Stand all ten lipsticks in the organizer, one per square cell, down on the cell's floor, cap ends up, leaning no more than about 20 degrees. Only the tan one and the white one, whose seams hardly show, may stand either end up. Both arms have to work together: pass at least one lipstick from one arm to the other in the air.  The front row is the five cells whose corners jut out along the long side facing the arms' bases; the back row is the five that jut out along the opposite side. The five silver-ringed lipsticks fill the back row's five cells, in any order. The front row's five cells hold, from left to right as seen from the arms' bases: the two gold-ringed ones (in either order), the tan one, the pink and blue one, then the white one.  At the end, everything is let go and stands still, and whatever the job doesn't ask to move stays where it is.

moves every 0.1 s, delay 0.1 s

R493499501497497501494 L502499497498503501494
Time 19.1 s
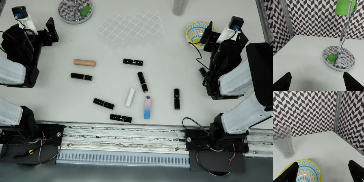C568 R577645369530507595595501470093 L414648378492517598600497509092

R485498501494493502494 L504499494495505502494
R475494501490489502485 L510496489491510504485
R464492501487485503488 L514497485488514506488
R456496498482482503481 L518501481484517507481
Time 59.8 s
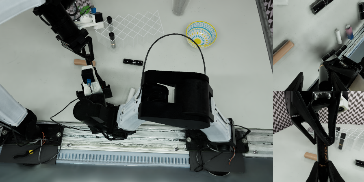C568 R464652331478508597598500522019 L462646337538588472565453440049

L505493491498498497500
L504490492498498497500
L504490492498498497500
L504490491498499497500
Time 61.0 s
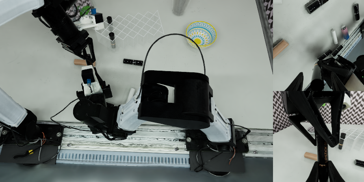C568 R464652331478508597598500522019 L463644335541587471565450443049

hold
R500500500 L499501501500501500460
R499500500500499501490 L499500501501501500460
L499500501501500500477
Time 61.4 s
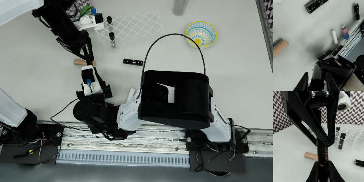C568 R464652331478508597598500522019 L463644335541587471565450443025

L500500501501500500491
R499500500500499501519 L500500501501500500491
R499500500500499501518 L500500501501500500491
R499500500500500501514
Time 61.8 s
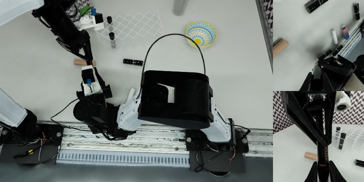C568 R464652331478508597598500522022 L463644335541587471565450443019

hold
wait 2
R502500495
R503500489
R509499485497499499500 L502499505502501500490
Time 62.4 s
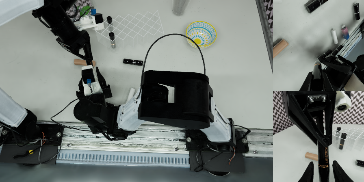C568 R464652331477508597597501523035 L463644335541587471565450443019

R513497481494497498500 L503498508504502501490
R524493489489497497500 L507496514507503502490
R530488497485496499500 L512494521510504502490
R538495501481496497500 L517493529513505502490
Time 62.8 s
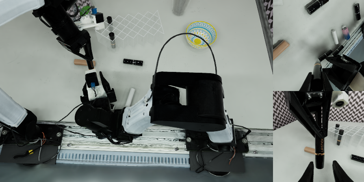C568 R468651326474514596597500526035 L464644336540588474565453440019

R544506501477496494500 L518495533514505502490
R537513501481497493500 L514499527511504503490
R539518497481499492500 L514499528511504503490
R542521494480500492500 L516498530512505503490
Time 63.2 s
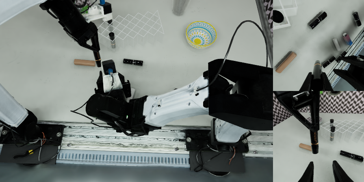C568 R479649327471530591596505529035 L469641343538591483561461431019

R544519493481501492500 L517498531513505503490
R547516491481503494500 L518498532514506503490
R549517490481505494500 L517497532514506503490
R551519489481505493500 L518497533515506503490
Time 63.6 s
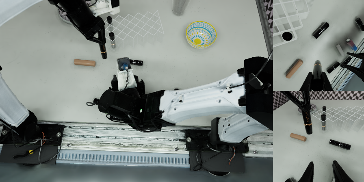C568 R490652325473547584596506527036 L474639349536593491559470425019

R553519488481506493500 L518497533515506502490
R554518486481507493500 L518498533515506503490
R554518484481508493500 L519497534515506503490
R541515487486506494500 L514499527511504502490
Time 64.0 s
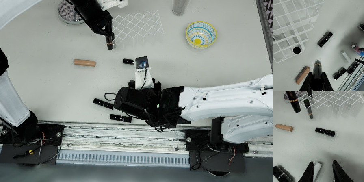C568 R503656322479562576597507522036 L479638356535594501555480419019

R542515487487507493500 L513501525511504502490
R545515485486508493500 L512502525511504502490
R552514483485510493500 L516502529512505502490
R542510486488508495500 L515501525510504501490
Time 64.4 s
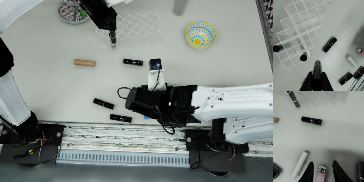C568 R514660318485572568599507515036 L482637361533594508553488416019

R541511485489509494500 L513503523509504501490
R539511486489508493500 L511504520508503501490
R540511486489509493500 L511505520508503501490
R538509487491508494500 L512505519508503501490
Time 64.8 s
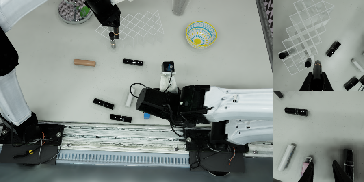C568 R523662314491579560600506507036 L484638364533594512550494414019

R531507489493506494500 L511504518507503500490
R528506490494505494500 L510505516506502500490
R525505492495505495500 L508505515506502500490
R524504493495505495500 L508507514505501500490
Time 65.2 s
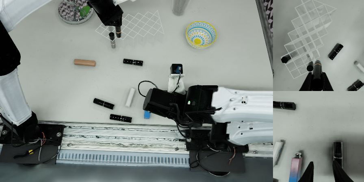C568 R528664311495583555600505502036 L485639366533593515549497413019

R523504493496505495500 L507508512504501501490
R521503493496504495500 L506510511503501501490
R521503493496504495500 L506512509503502501490
R521503494496504496500 L506513509503502501490
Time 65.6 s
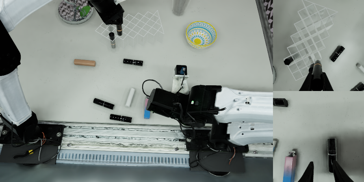C568 R532665310497585552600504499036 L486638368534592517549499413019

R519503495497503496500 L505512508502502502490
R516502496498502496500 L505509508
R513501497499502496500 L505508508
R512501498499502496500 L505508508
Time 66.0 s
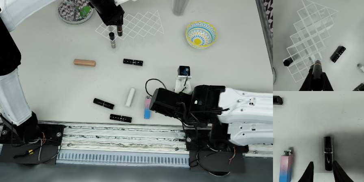C568 R534665309498586550600504497036 L486640368533593517548499412019

R512501498499502496500 L505507508
R512501498500501496500 L505505507
R510500498500501496500 L504501506
R507500499 L503496505
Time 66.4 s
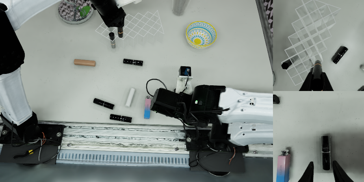C568 R535665309500587550600502496036 L487643369532593517547500412019

R504499500 L502495504
R502499501 L501497502
R500499502
R499499502
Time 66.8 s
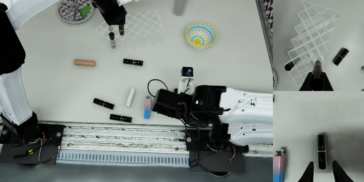C568 R537666308503587549600500495036 L488641370533593519547501412019

R499499502
R498499501
R499499501
R498499501
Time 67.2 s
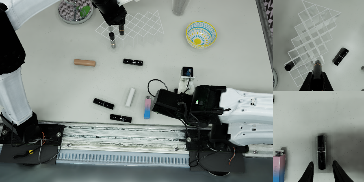C568 R537666308503587549600499495036 L488641370533593519547501412019

R498499501
hold
R498499500
R498499500
R499502501
R499505502 L500502500
R499509503 L499503500
R500513503 L499505499
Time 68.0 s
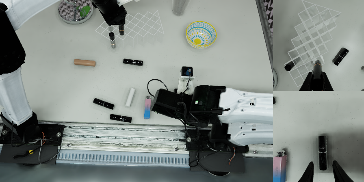C568 R537666309502587550600500495036 L488641370533593519547501412019

R500516503 L499507499
R499516503 L499508499
R499513502 L499509499
R499511502 L499510499
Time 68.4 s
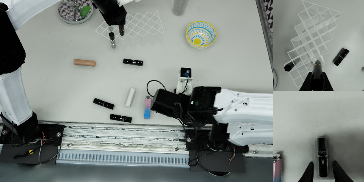C568 R537669310503587550600499494036 L488642370533593519547501412019

R499511502 L499510499
R499510501 L499510499
R500510500 L499511499
R500509500 L499512500
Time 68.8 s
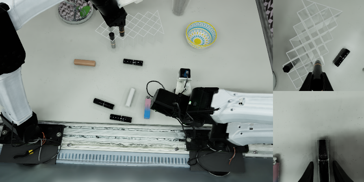C568 R536672311503586551600500494036 L488643370533593519547501412019

R501508500 L499513499
R501506499 L499513499
R501505498 L499510500
R501505498 L499508500
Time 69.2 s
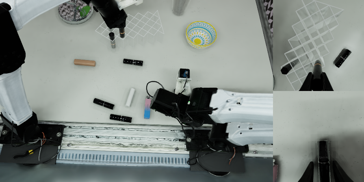C568 R536673311503586551600500494036 L488645370533593519547501412019

R502505497 L499507499
R502505497 L499506499
R502504497 L498506499
R501502498 L498505499
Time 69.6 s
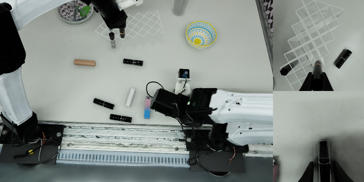C568 R536674311503586551600500495036 L488646370533592519547501412019

R500502498 L499504499
L499502500
hold
hold
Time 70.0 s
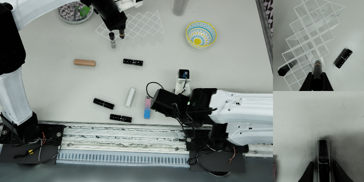C568 R537674311503587550600499496036 L488647370533593519547501412019

hold
hold
R501500500500500500493 L500502500
R502500500500500500493 L501505500500499499490
R502500500500500500476 L501510500
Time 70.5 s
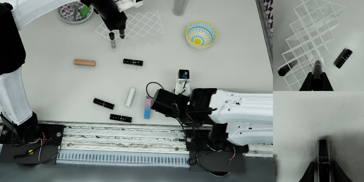C568 R537674311503587550600499496032 L488647370533593519547501412019

R501499501500500500479 L500512500
R501499501500500500489 L501513501499498499490
R501499501500500500490 L501514502
R500495500500500500490 L502515502499498498490
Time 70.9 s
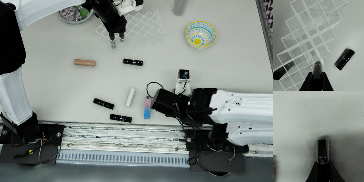C568 R537674311503587549600499496019 L488651370532593518547501412019

R500491500500499500490 L502514501499497498490
R498487500501499500490 L502510502499497498490
R495483500502499500490 L502507502500498498490
R490479501504500500490 L502504501
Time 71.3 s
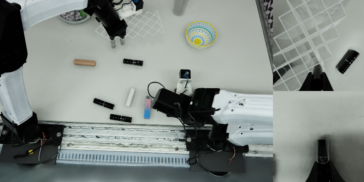C568 R538673310503587549600499496019 L488656370532593518547501412019

R488477502506500499490 L501503500
R484477503509500499490 L501501500499498498514
R483478505511500498490 L501500501499498498512
R480479505514500498490 L501493500499498499509
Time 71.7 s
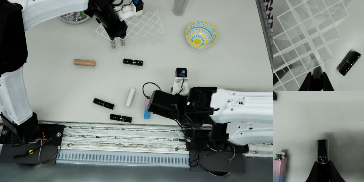C568 R533669310502585552600498499019 L488657370533593519547501412025

R477478507515501498490 L500486499
R474478507517501498490 L500476496497498499500
R472478508519501499490 L501466494496499498500
R471478508520500499490 L501464484492499497505
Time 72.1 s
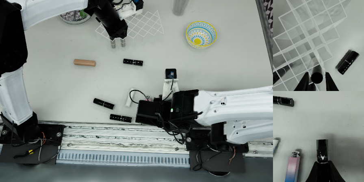C568 R526665310504579561600493502019 L488655370533593518548500412030

R471478508520500500490 L500468473487500496505
R470477508520500500490 L499475458481500495510
R469477507521499500490 L500477450477500494507
R479481506516500500490 L500479460483500495500
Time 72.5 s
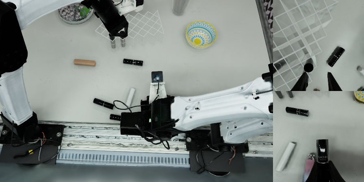C568 R518662311504571571599491504019 L489650366535593509548491413037

R480481506516499499490 L501477459482499494507
R479479506517499499490 L502476455480499492507
R481482504515499499490 L502477462484500493500
R479482504515498499490 L502477457481500493500
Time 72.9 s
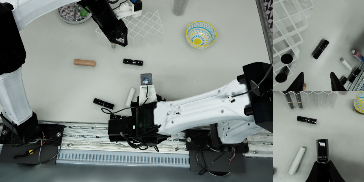C568 R510658312504560580599488504019 L489648354539592490547471417047

R479480504517498498490 L501480450478500493500
R482482504514498498490 L500483457481500495500
R480482503515498498490 L500482452479500494500
R480481504516498498490 L502480449478500493500
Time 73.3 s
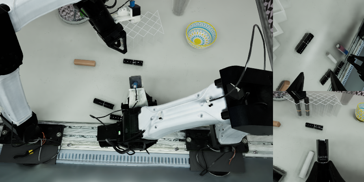C568 R504656313503552586599486505019 L489645345543587475546455423047

R482484502514498498490 L501482457482500494500
R483484502513497498490 L501480455480500494500
R485484502513497498490 L502480457480500494500
R486485502511498498490 L500481461482500495500
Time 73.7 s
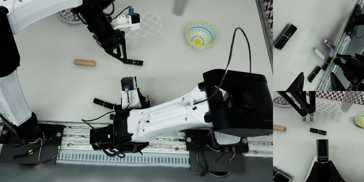C568 R499654313503544590599484505019 L489644335547579461543441432047

R485486501512497498490 L501482462484500495500
R486486500511497498490 L502482465485500495500
R488487500510497498490 L501483470488500496500
R491488500508498499490 L504487476491500497500
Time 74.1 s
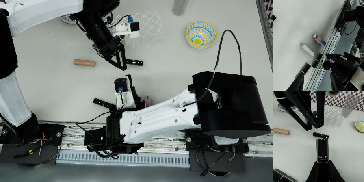C568 R496652314502538592598482505019 L489643326549572450541431441047

R495490500507499499490 L505491481494500498500
R496491499506499499490 L504492484496500498500
R496492499505499499490 L505493486498500498500
R496493499505498499490 L504493488
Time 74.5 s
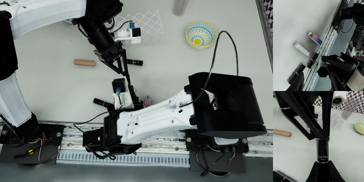C568 R495651314502536593598481505019 L490644323549569446541428444047

R497494499504499499490 L505493488
R498496500503499499490 L504491489
R499498500 L505492490
L504492490
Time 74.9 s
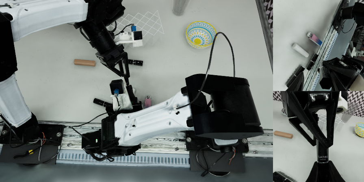C568 R494650314502532595598480505019 L492646321549569447541428444047

L503492490
L502490491
L501489493
L500489493
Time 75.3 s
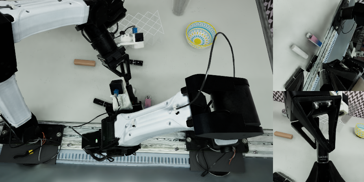C568 R494649314501531595598480505019 L493646320549569447540428444047

L500488493
L499488493
L499490493
L499493494
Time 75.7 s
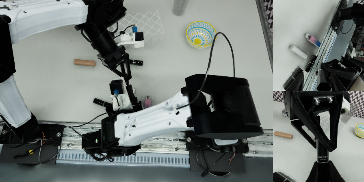C568 R494649314501531595598480505019 L493645320550569447540428444047

L498497495
L498500497497500501500
L499501498
hold
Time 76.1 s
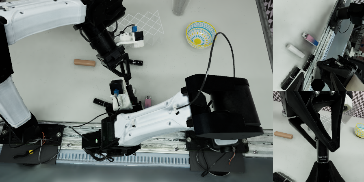C568 R494649314501531595598480505019 L493643318551567446539426445047

hold
L500502501
L500502501
L500502501
L500502501
L500502501
L500502501
L500502501
L500501501500500501462
L500501501500500501462
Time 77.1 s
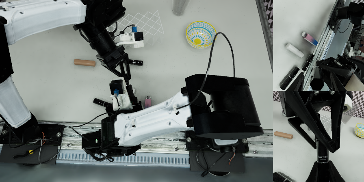C568 R494649314501531595598480505019 L493643318550567446539426445039

L500500501500500500479
L500500501501500500490
R500500500500500500518 L500500501501500500490
R500500500500500500518 L500500500501500500490
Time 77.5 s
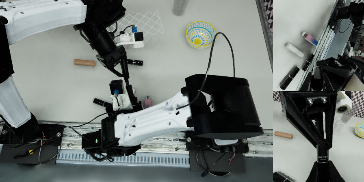C568 R494649314501532595598480505021 L493643318550567445539426445019

R500500500500500500514
hold
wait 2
R501499495 L500499501
R501497489 L499499502
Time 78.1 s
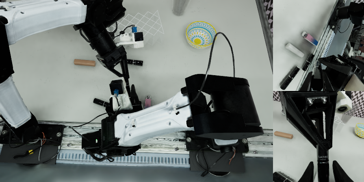C568 R494649314501532595598480505036 L493643318550567445539426445019

R503497484497501500500 L498496510503498502490
R504497482494502500500 L496494518505497503490
R509503487490505500500 L495488530510496505490
R513508492486506499500 L493484541513494506490
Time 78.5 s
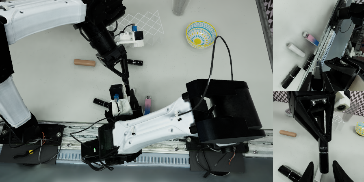C568 R493648310499533594598483507036 L492643319550568447540427444019

R513508497487506499500 L492487536511494507490
R513507499485505501500 L490490537511494508490
R514508501484505501500 L490492538511494510490
R514511502483505501500 L490491542512493510490
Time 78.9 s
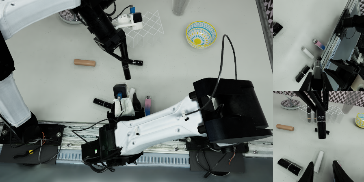C568 R496650307502545589599485505036 L492637331550577460545438437019

R512514502481505502500 L489490545514492510490
R511516501480505502500 L488492546514492510490
R510515500481504502500 L488493545514492510490
R509515500481504502500 L488495547514492510490
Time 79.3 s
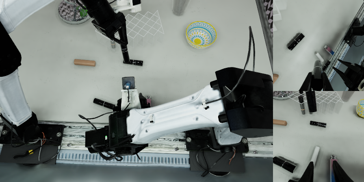C568 R500653308505559581599489502036 L491634345547585475553450431019

R509515499480503503500 L488497548515492510490
R509514499481503503500 L488497547514492509490
R508514498481503503500 L488499549515492509490
R507514498480503503500 L488499551516491510490
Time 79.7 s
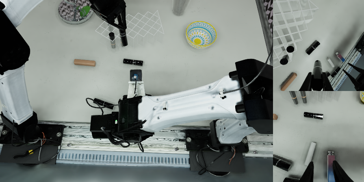C568 R503656309506572569600492499036 L489632358542590490561464429019

R507514498481503503500 L489500550516492509490
R508514498480503504500 L489501551517491509490
R507513497480502504500 L488503551517491509490
R506513496481502504500 L489502552517491508490
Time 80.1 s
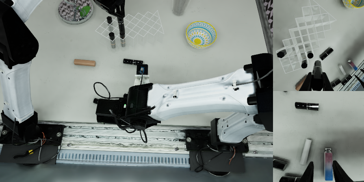C568 R507659309507583555600495495036 L487633370535594505567479429019

R502509496486501503500 L492500541514493505490
R502509495487500503500 L494502536513494504490
R502508497488501504500 L495504532512495503490
R503508497488501504500 L496506532511495503490
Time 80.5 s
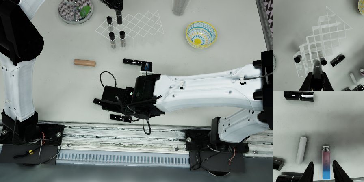C568 R509662309506590544600496493036 L486634379529594516571490430019

R503506498489502504500 L496509530509495503490
R501505498490501503500 L495510526508496503490
R500505498491500503500 L496509522507496502490
R500504498492500503500 L496508519507497501490
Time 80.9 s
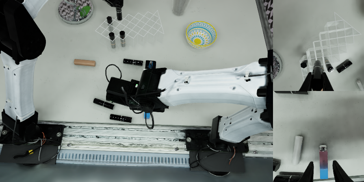C568 R510664309506593535600497491036 L486636384526594522573496432019

R500504498493500503500 L497508518506497501490
R500503498493501503500 L497507518506497501490
R500503499493501503500 L497504518506497500490
R500502499495501503500 L497504516505497500490
